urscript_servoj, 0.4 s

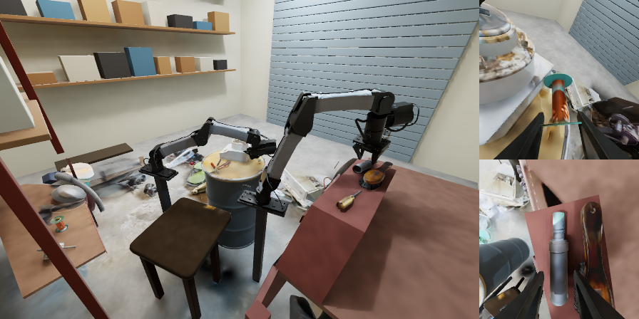R joints -67 108 114 -82 -9 -35, 181 -657 220, 24 -13 -96, -52 -85 -1, 46. L joints -68 158 146 -68 -62 -105, 342 -151 74, 85 25 -46, 44 -81 38, 51. Camera -638 -481 592, 79 36 -49, 42 -91 0
servoj([-1.1691, 1.8926, 1.9847, -1.4306, -0.1493, -0.6038]) # right
rq_move(127) # right
servoj([-1.1902, 2.7640, 2.5531, -1.1820, -1.0781, -1.8326]) # left
rq_move(112) # left

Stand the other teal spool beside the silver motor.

rq_move(125) # right
servoj([-1.2176, 2.6330, 2.3857, -1.1315, -1.0707, -1.8362]) # left
rq_move(226) # left
